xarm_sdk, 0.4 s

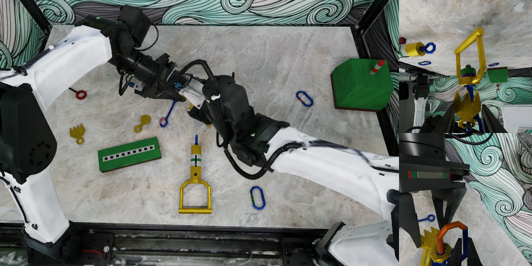R 363 1 197, 83 40 -38, 55 -59 59, 6. L 363 44 154, -13 -75 -65, 97 -23 6, 33. Camera -2 -18 698, 42 3 -91, 2 -100 -2
right.set_servo_cartesian([363.1, 1.3, 196.5, 122.6, -45.8, 91.2])
right.set_gripper_position(52)
left.set_servo_cartesian([362.5, 44.0, 154.2, 174.5, 49.3, 72.6])
left.set_gripper_position(302)

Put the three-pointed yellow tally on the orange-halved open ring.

right.set_servo_cartesian([364.1, -0.4, 197.4, 122.2, -45.9, 90.8])
right.set_gripper_position(0)
left.set_servo_cartesian([365.2, 48.6, 157.7, 173.4, 48.7, 72.5])
left.set_gripper_position(0)
